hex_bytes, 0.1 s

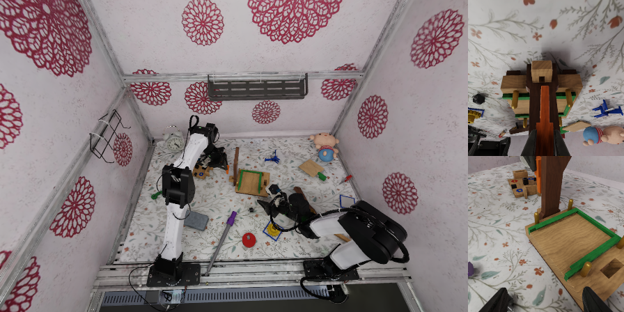R 128 797 422, -68 35 65, 69 0 73, 60. L -50 763 569, 48 87 -4, 17 -4 98, 13. Camera 891, -1 77 64, 100 1 0

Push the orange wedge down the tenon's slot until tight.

8008008008008008006198018078208067F1804FFF
